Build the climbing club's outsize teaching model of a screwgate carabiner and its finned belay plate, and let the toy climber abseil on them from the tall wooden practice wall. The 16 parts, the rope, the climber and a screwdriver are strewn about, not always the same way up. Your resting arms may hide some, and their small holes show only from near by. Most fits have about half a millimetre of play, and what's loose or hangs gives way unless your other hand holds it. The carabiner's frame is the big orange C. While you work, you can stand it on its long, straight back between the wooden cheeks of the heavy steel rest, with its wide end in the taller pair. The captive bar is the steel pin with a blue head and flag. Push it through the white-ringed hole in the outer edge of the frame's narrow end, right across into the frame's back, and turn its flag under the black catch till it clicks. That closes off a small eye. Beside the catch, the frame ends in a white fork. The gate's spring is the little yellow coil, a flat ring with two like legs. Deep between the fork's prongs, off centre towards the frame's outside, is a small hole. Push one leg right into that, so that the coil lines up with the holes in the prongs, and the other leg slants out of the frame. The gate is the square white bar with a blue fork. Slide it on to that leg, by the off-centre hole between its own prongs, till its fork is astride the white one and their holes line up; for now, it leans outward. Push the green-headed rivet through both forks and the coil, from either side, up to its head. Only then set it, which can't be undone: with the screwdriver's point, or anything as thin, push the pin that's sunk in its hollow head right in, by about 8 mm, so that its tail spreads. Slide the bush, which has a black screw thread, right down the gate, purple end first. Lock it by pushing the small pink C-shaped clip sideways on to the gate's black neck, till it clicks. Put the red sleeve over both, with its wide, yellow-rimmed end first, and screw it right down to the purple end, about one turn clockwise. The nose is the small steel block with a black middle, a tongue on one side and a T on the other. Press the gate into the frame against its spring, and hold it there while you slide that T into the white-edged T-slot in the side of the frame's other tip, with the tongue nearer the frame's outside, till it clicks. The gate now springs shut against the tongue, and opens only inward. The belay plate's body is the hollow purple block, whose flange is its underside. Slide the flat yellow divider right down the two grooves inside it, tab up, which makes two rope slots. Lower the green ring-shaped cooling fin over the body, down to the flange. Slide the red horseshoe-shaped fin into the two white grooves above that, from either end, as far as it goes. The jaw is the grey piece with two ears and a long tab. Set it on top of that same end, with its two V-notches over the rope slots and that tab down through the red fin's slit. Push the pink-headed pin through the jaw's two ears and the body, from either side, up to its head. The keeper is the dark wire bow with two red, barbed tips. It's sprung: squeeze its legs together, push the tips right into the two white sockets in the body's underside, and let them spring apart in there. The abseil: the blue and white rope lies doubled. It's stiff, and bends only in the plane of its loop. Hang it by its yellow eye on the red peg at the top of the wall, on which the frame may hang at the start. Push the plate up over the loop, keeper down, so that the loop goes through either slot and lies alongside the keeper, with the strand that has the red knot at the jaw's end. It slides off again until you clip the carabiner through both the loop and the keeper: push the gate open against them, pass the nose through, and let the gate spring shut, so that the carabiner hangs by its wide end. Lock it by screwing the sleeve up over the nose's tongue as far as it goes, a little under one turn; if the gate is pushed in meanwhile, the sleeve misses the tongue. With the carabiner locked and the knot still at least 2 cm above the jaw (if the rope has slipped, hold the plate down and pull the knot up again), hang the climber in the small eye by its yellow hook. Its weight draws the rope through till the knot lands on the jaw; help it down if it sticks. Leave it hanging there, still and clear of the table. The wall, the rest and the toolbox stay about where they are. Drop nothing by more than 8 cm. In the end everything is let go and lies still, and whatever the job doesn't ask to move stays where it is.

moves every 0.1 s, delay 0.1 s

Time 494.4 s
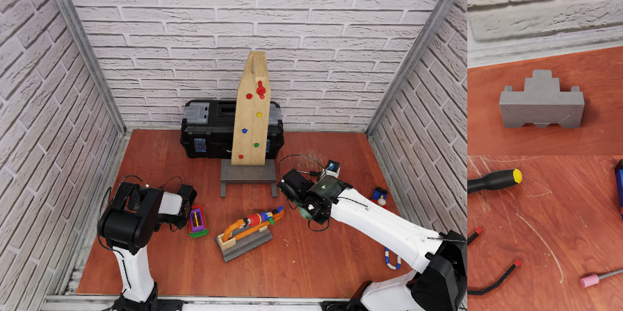C551 R574675354553566553580482443031 L415711358409534523524499597074

R523519503499527511500
R522518503500527511500
R521518503500527510500
R520519502500527510500
R520520501499527510500
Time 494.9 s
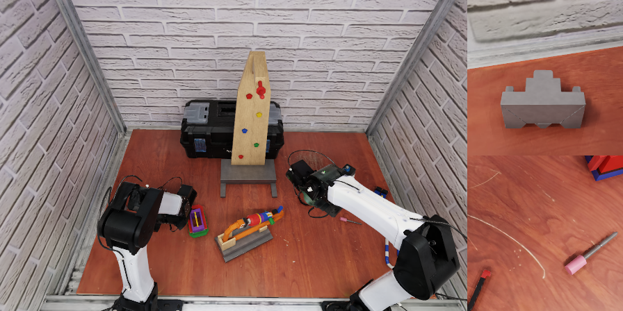C551 R583685356558575532558489419031 L415711358409534523524499597074

R519520500499528509500
R518519500499528509500
R517519499500528509500
R517518498500527509500
R511511497500520506500
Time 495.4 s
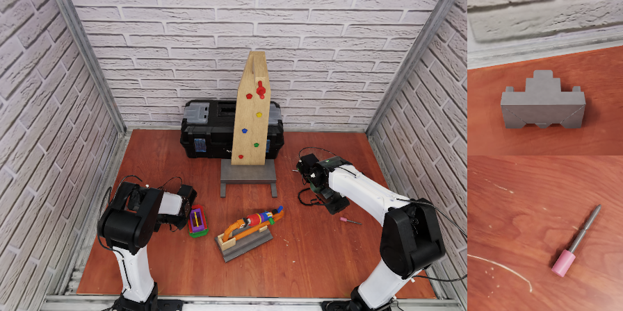C551 R590695357556582511529493404031 L415711358409534523524500597074

R509509498500519505500
R508508498501518505500
R509508498500518504500
R511507497500518504500
R509505498501517503500
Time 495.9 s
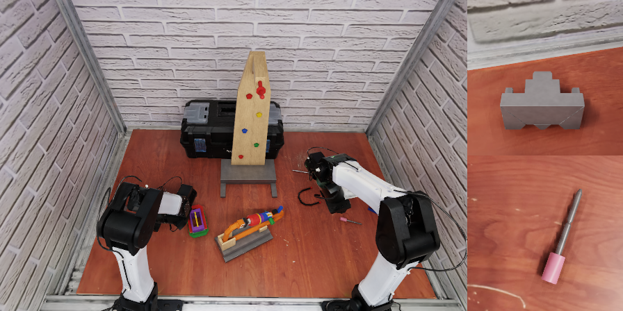C551 R593700357550587499507495400031 L415711358409534523524499597074

R508504497501516503500
R507503498501515502500
R508502497502518503500
R509502497503521504500
R508500497503518503500
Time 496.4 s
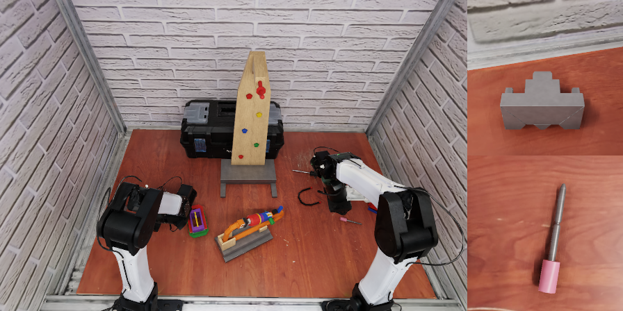C551 R596703357544589493488498401031 L415711358409534523524499597074

R505499497501512501500
R502498497500507500500
R502497498499504499500
R503497498499503499500
R503497498498502498500
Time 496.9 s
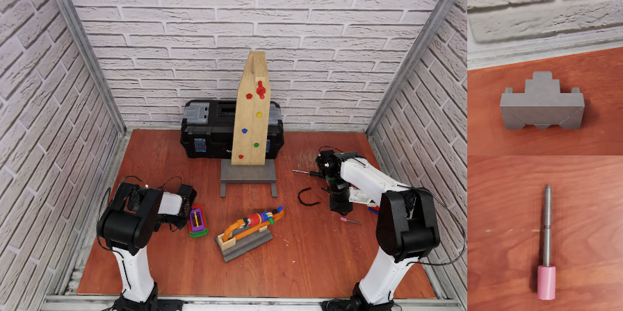C551 R597704356540591491476501403031 L415711358409534523524499597074

R503497497498502498500
R502498496
R503498496
R502498497
R502499499
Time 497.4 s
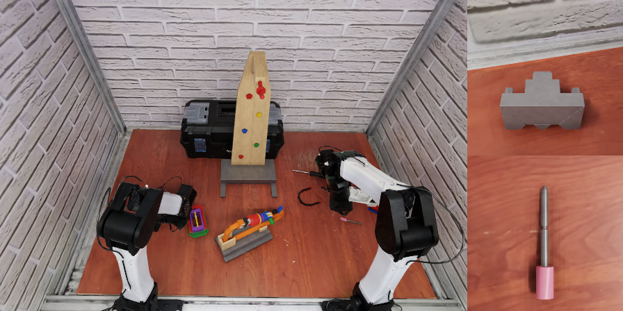C551 R597703356541591489474500403031 L415711358409534523524499597074

hold
hold
hold
hold
hold
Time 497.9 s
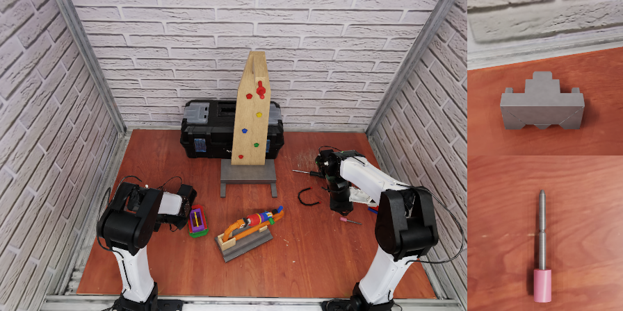C551 R597703356541590488474499403031 L415711358409534523524499597074

hold
hold
L490504503
L480508505500499501500
L472510508
L472509512
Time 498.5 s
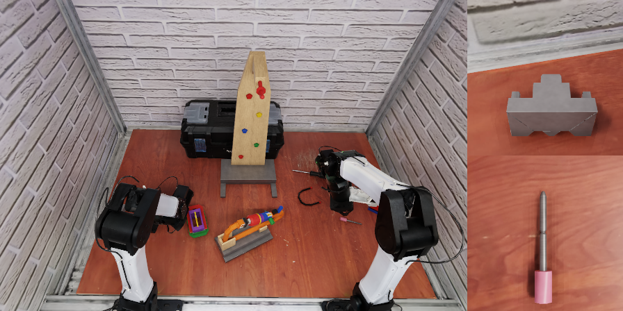C551 R597703356542590488474500403031 L411713357409534521523501597074

L481506515
L485504516502502500500
L488503516502502500500
L488505512
L490506508
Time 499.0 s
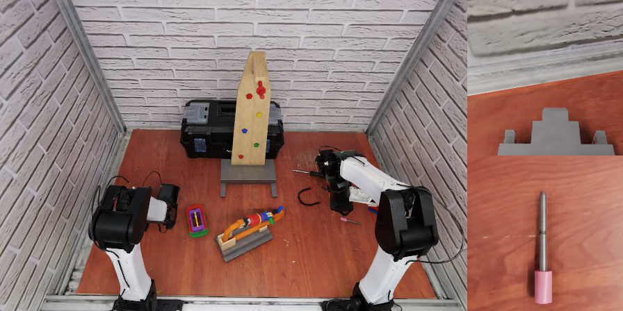C551 R597703356542590488474500403031 L403714359408534521522500598074

L491507507
L491508506
L491510505
L491510505
L492509505
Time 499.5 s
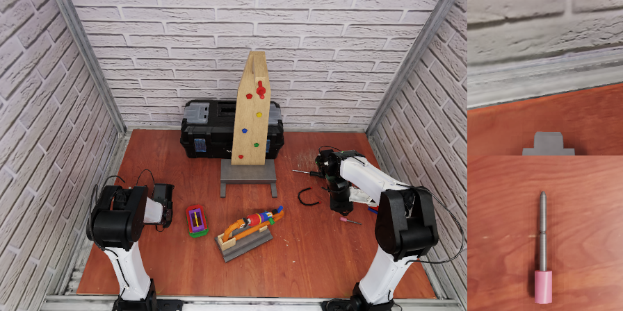C551 R597703356542590488474500403031 L400715361408534521523500597074

L494507504
L497507503
L498507502
L499507501
L499507501
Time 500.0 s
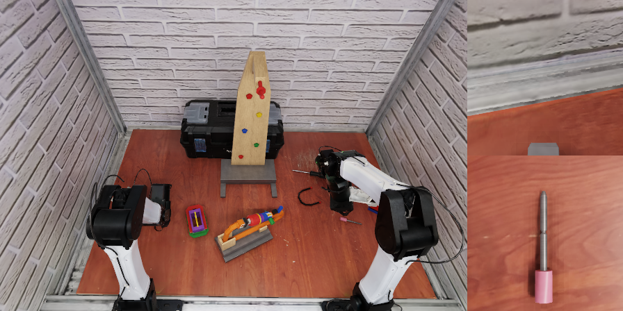C551 R597703356542590489474500403031 L398715362409534522523500597074

L499507501
L499506500
L499503501
hold
L499500501501500500492
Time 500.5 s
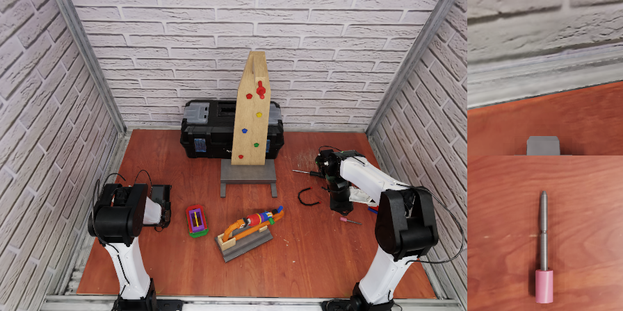C551 R597703356542590489474500403031 L398717362409534522523501597074

L499500500500500500492
L500500500500500500484
L500500499500500500484
L500500499500500500484
L500500499500500500484
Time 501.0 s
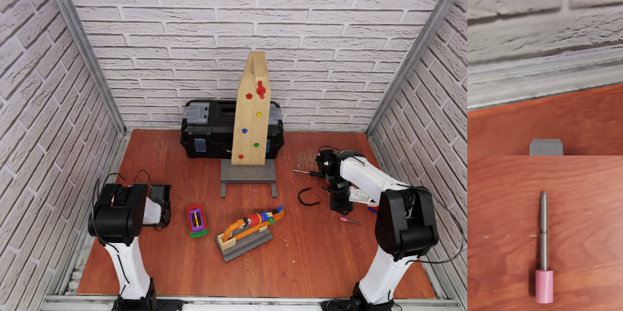C551 R597703356542590489474500403031 L398717362409534522523500597054

L500500499500500500492
L500500499499500500492
L500500499499500500492
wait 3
R503515500 L500490499
R505526501 L500481499
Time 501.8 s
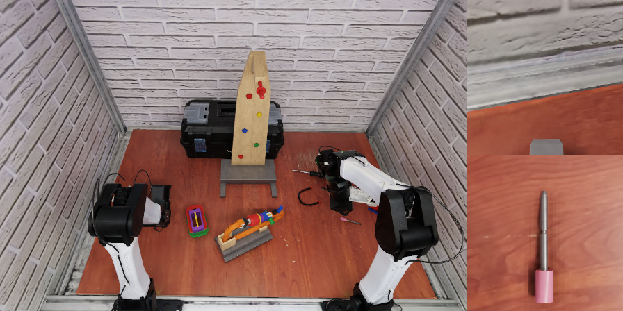C551 R597703356542590489474500403031 L398717362409534522523500597054

R507533500 L500476500
R507530500 L500470502
R505522502 L500470504
R504516503 L500472505
R504514502 L500474506503500500490
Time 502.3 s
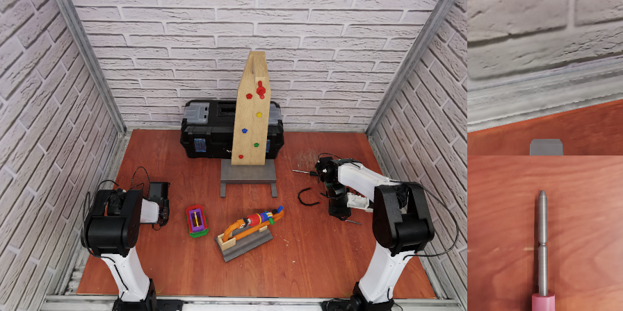C551 R599713356542590488474499404031 L398711361409535521523503597054

R504511500 L500479505503500500490
R504511498 L500484505504500500490
R504510498 L500487506504500500490
R504511497 L500488507505500500490
R505512496 L500488507505500500490
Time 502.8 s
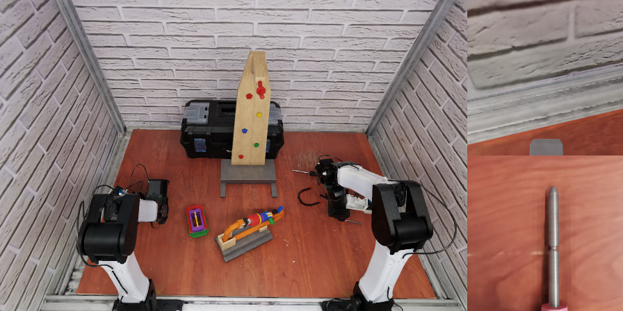C551 R600716357541590489474501403031 L398708360409535521524504597054

R505511496 L500487507505500500490
R504508497 L500488507505500500490
R503505498 L500492505503500500490
R502503497 L500497502
R502503496
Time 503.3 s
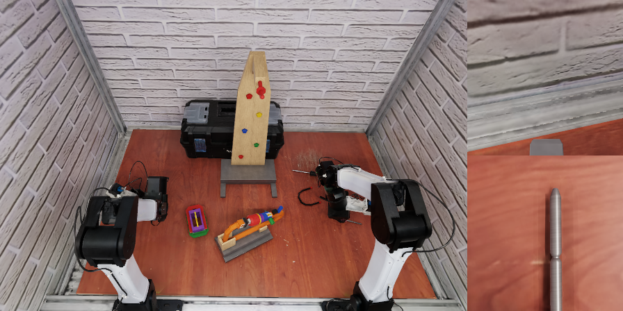C551 R600719357541591490474501403031 L398705362409535522524500597054

R502503496
R502502496
R502501498
hold
hold
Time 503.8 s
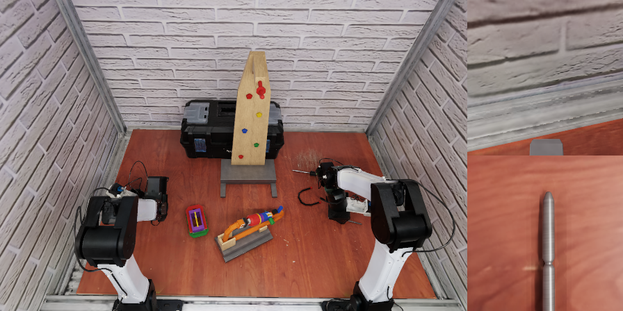C551 R601720356541590489474500403031 L398705362409535522524500597054

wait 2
R500500500500500500492
R500500500500500500492
R500500500500500500484
R500500500500500500485
R500500500500500500488
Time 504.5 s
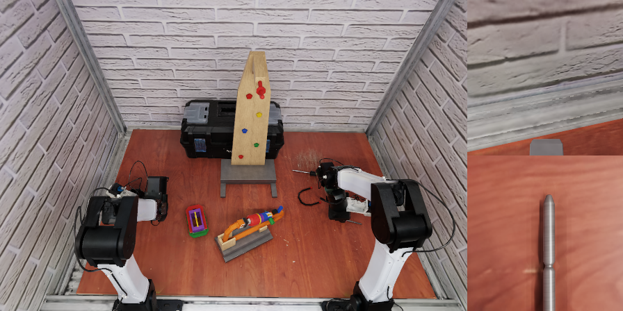C551 R601720356542590489474500403015 L398705362409535522524500597054

R500500500500500500491
R500500500500500500495
R500500500500500500495
R500500500500500500495
hold
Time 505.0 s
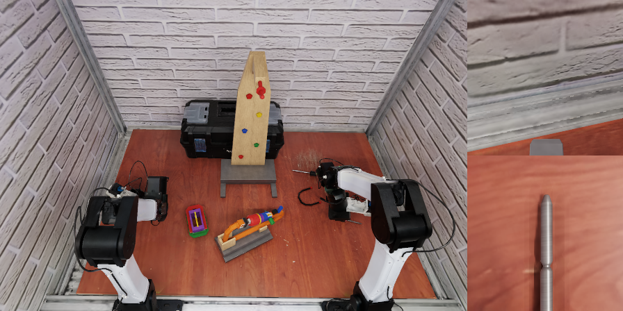C551 R601720356542590489474500403011 L398705362409535522524500597054

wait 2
R500487500 L510499500495504496490
R500475500 L519498500490508492490
R500463500 L527497500486512488490
R500452502 L532498499484513486490
R500459502 L532502495481514485490
R500471499 L533506492479514485490
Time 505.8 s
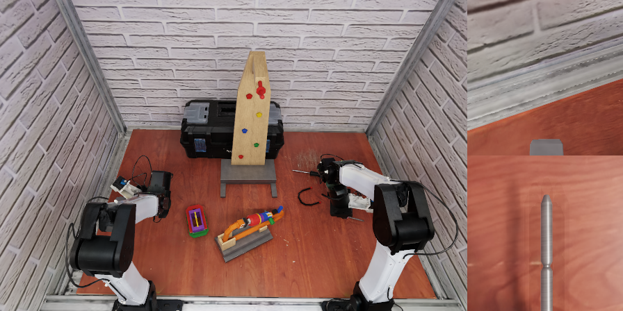C551 R601713357542590488474499403011 L405702364416546528535508593054

R500484496 L533506490478514485490
R500489497 L534505491478514485490
R500489499 L534504491477514485490
R500490500 L534503490477514484490
R500490501 L535503489477514484490
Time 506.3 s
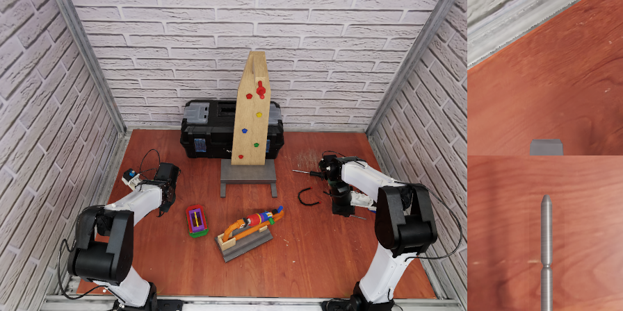C551 R601710355542590487474498403011 L417701364431567528553520583054

R499491503 L535503489477514484490
R499494503 L536504488477514484490
R500498501 L536505487476514484490
L536508486475514484490
L537510486474514484490
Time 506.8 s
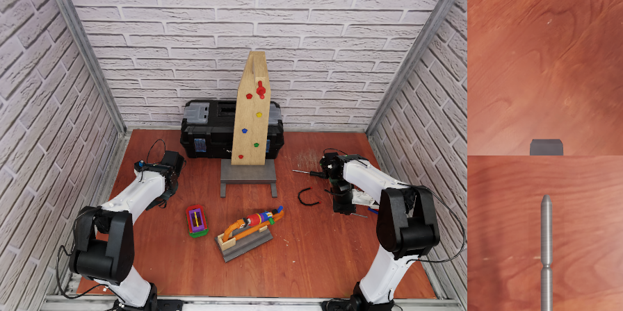C551 R601707356542590489474500403011 L429698365450584523569522569054

L536509485475514483490
L536508485476513483490
L533507484478512485490
L531507485479511486490
L528507485481509488490
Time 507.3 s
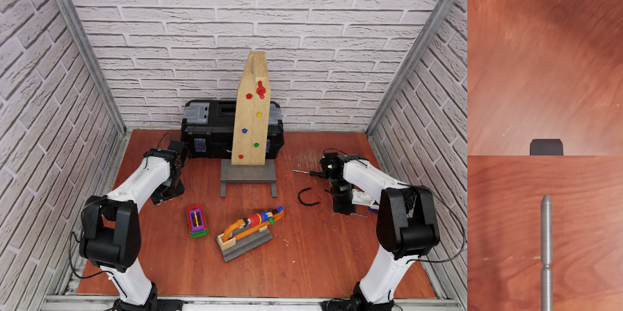C551 R601707356542590489474500403011 L441697364470595510583521552054

L525507486482508489490
L523506486484507490490
L521506487484506490490
L521505488485506491490
L521505488485506491490
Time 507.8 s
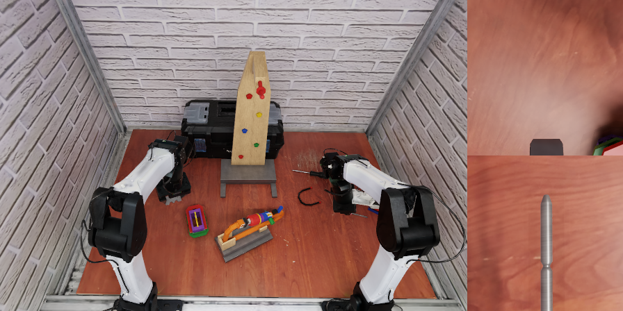C551 R601707356542590489474500403011 L449697364483599498589516542054

L521505488485506491490
L521505487485505491490
L520504487486505491490
L521504487485505491490
L521504487485505490490
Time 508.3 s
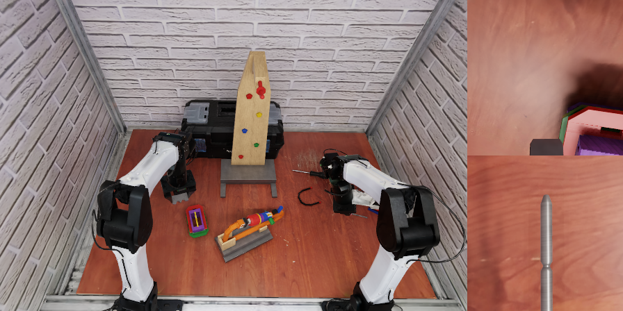C551 R601707356542590488474499403011 L456696364493599489593510536054

L521504487485505490490
L521504486485504490490
L521503486485504490490
L522506486485504490490
L521510486485504491490
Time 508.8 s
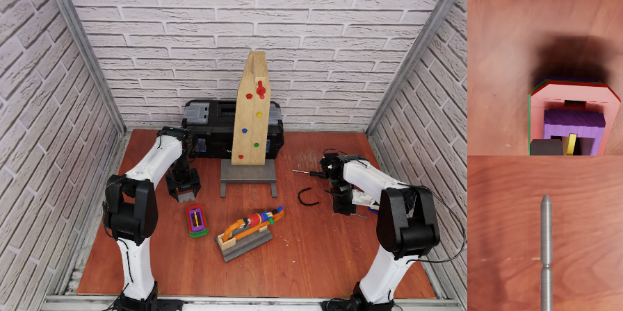C551 R601707356542590488474500403011 L462696364503598480595503531054

L517511486486503493490
L512512487489502495490
L509512488491501497490
L506513489493501498490
L505515489493501499490
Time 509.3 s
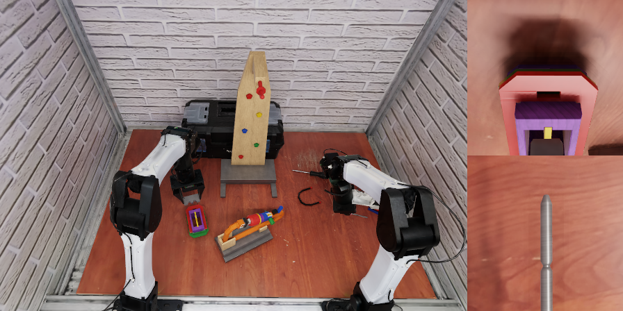C551 R601707356542590489474500403011 L465698363509596473596499528054

L505518489493501499490
L505518490493501499490
L505516491493500499490
L505514491494500499490
L505512490494500499490
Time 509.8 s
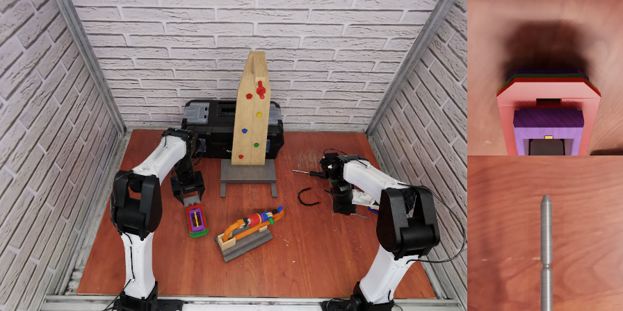C551 R601707356542590489474500403011 L465700363509596473596499528054

L505511490493500499490
L505510490494500499490
L505509490494500499490
L504509491494500500490
L502506494495500500490
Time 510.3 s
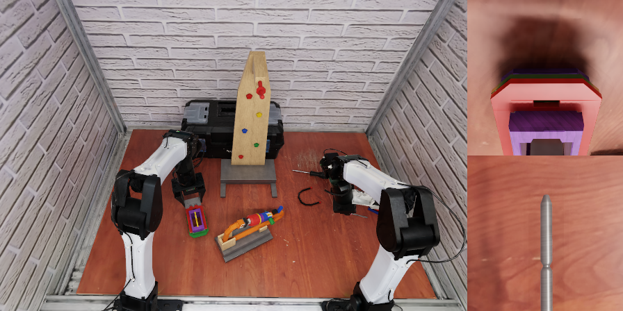C551 R601707356542590489474500403011 L466701361509595471596499528054

L501503496497500500490
L499500497
L499498497
L499498497
L499498498
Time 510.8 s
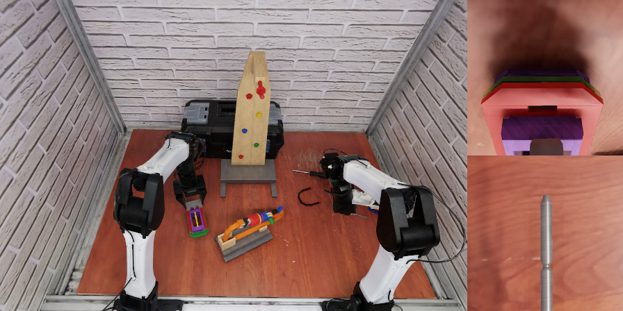C551 R601707356542590489474500403011 L467703361510594468596500527054

L499498498
L499498499
hold
L500498500
L500498501
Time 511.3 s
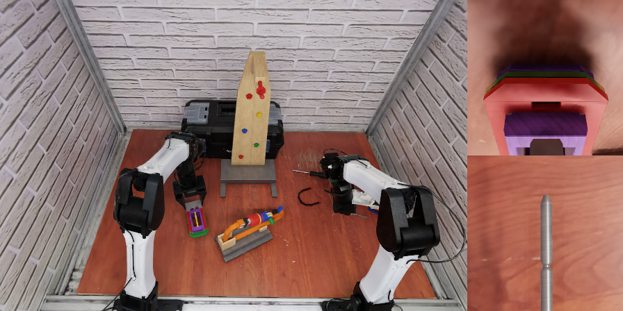C551 R601707356542590489474500403011 L467703360509594467596500527054

L500498501
hold
L500498501
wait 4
L500500502
L500502503502500501490
L500504503
L500506503
L500508503
L500510503
L500508504
L500506504
L500504505
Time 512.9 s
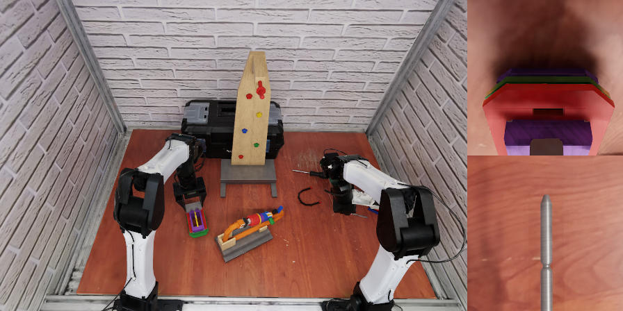C551 R601707356542590489474500403011 L467705359509594466596500527054

L500504504
L500504504
L500504504
L500503503
L500502502
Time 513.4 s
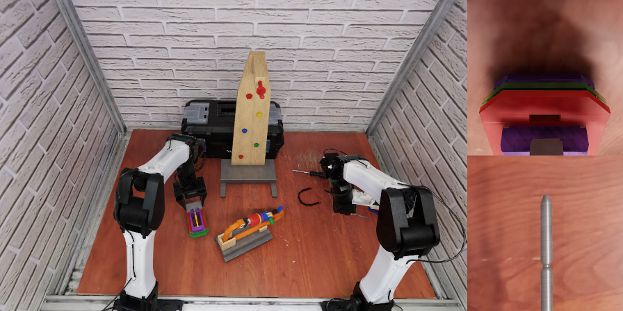C551 R601707356542590489474500403011 L467705360509594467596500527054

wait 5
L499501500499501499490
L498502500
L498503501
L498504501
L498504501
L498504501
L498504501
L498504500
L499504500
L498503500
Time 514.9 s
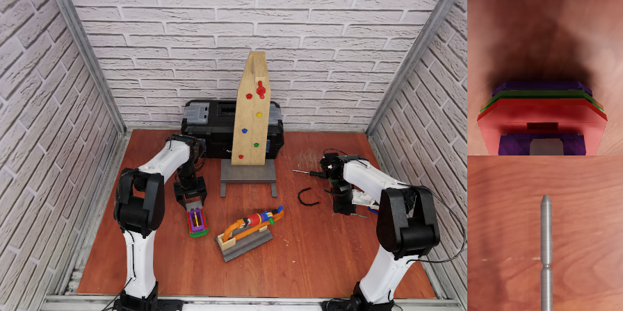C551 R601707356542590489474500403011 L467706361509595469596500527054

L498503500
L498503500
L499503500
L499503500
L500502500
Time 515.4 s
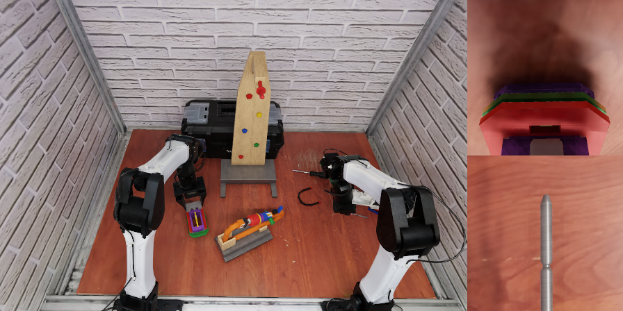C551 R601707356542590489474500403011 L466706361509594468597499526054

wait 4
L500500500
L500502500
L500503500
L500504501
L500504500
L500503500
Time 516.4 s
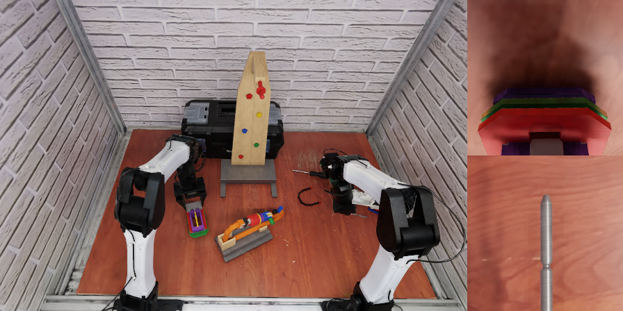C551 R601707356542590489474500403011 L466707361509594468597500526054

L499503499
L499502499
L499502499
hold
hold
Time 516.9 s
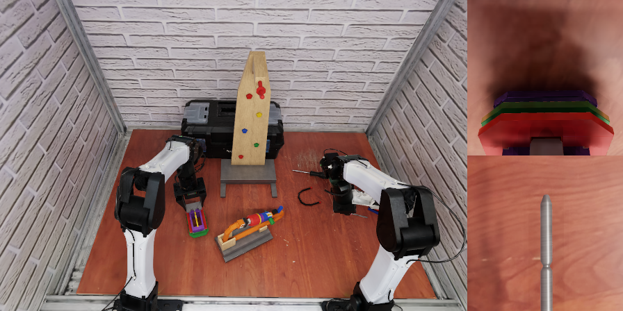C551 R601707356542590489474500403011 L466707361509594468597500526054

L500501499
L501502499
L501503499
L501504499
L501505499
L501505498
L501504498
L501503498
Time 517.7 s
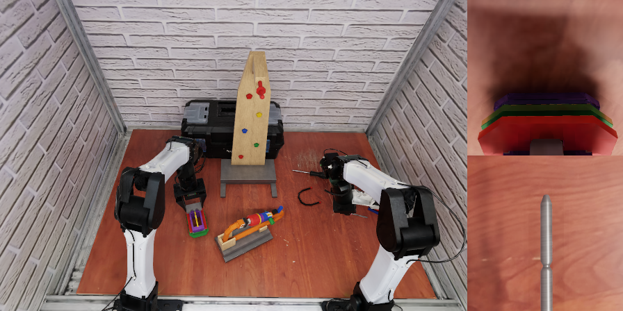C551 R601707356542590489474500403011 L466708361509594468597500526054

L501502497
L502502497
L502501496
L502501496
L502500496
L501500495
L501499495
L501499494
L502499494
L502498494
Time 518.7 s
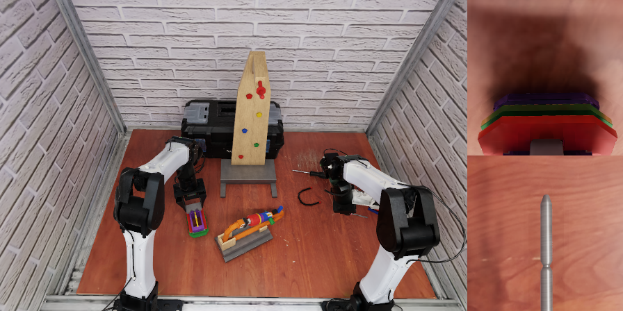C551 R601707356542590489474500403011 L466708360509594468597499526054

L501498495
L501498495
L500500500500500500490
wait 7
L500498500
L500496500
L500496500
L500496500
L500496500
L500496500
L500496500
L500496500
L500496500
L500497500
L500497501
L500498502
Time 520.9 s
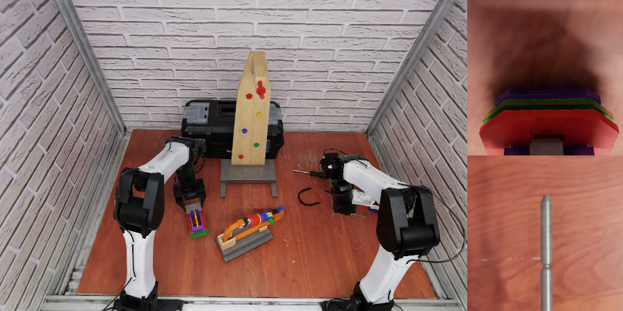C551 R601707356542590489474500403011 L466708360509594468597500526054

L501498502
L501499502
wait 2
L501499502
L501499503500498500490
L501498503
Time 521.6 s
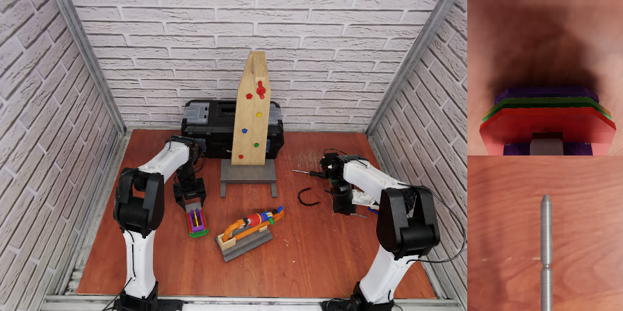C551 R601707356542590489474500403011 L466707360509594468597499526054

hold
hold
L500502497497499501490
L500502498
L500502498
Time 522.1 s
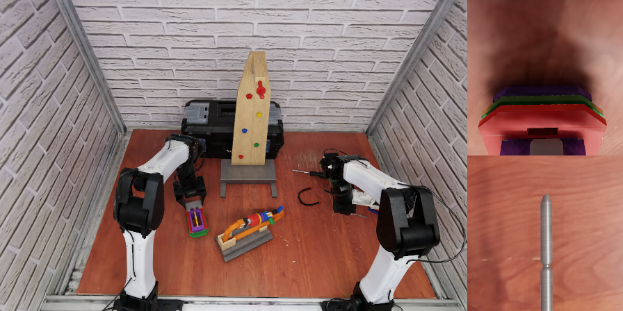C551 R601707356542590489474500403011 L466706361509595469596499527054

L500503498
L500504498
L500503499
hold
hold
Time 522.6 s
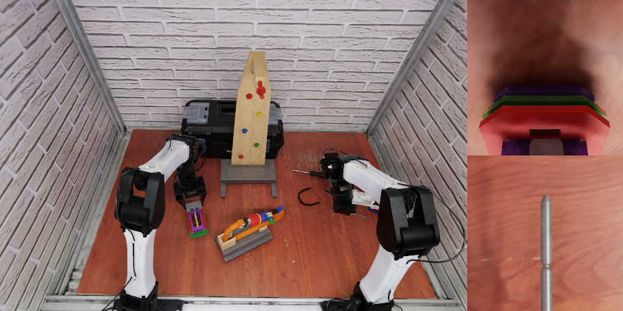C551 R601707356542590489474500403011 L466706361509594468596500527054

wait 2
L500501499
L500502498
L500504498
L500505498
L500505499
L501504500
L501503501
L501503501
L501503501
L501503501
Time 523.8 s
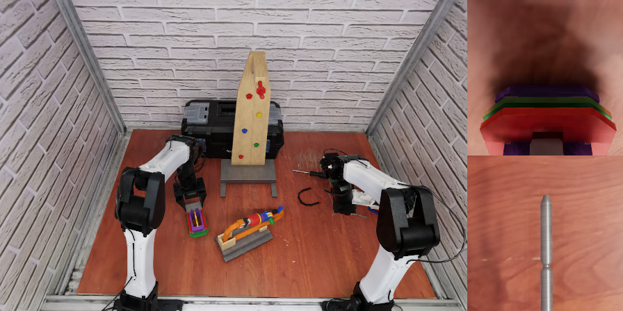C551 R601707356542590489474500403011 L466707360509594467596501527054

hold
hold
hold
hold
L500499499
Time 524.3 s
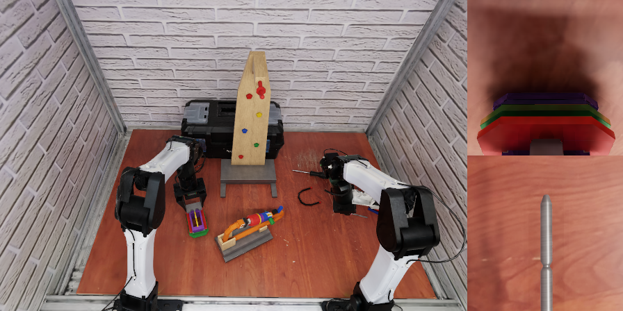C551 R601707356542590489474500403011 L466708361509594467596500527054

L501501498
L501502498
L501503498
L501503497
L501503497
L501503497
L501502496
L501502496
L502501495
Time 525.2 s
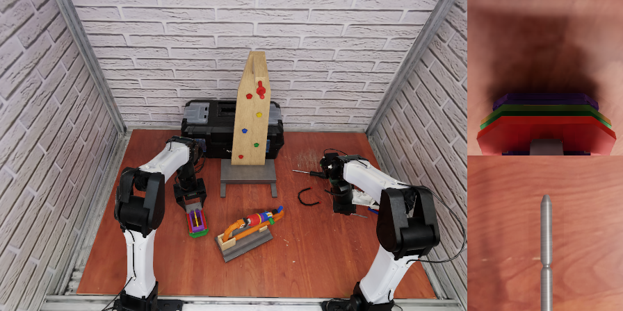C551 R601707356542590489474500403011 L466708361509594468596500528054

L502501495
L502500494
L502500494
L502500494
L501500495
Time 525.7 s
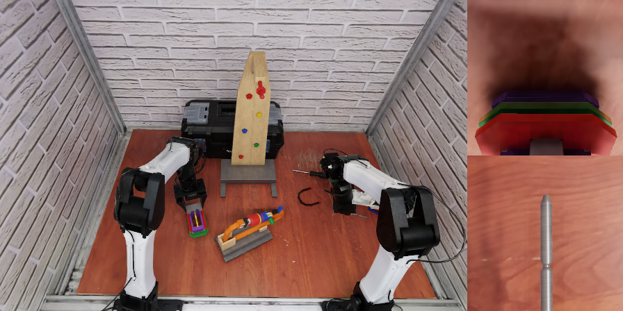C551 R601707356542590489474500403011 L467708360509594467596500528054

L501498498
L500498498
L500499498
L501499499
L501500499
